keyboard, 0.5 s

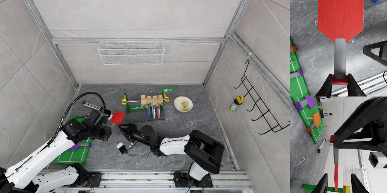R -136 702 352, -89 10 44, -10 -99 3, 39. L -206 704 326, 23 90 37, 94 -10 -33, 25. Camera 890, 0 77 64, 100 0 0

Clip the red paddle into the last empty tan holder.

R> a11 f1 w5 L> x25
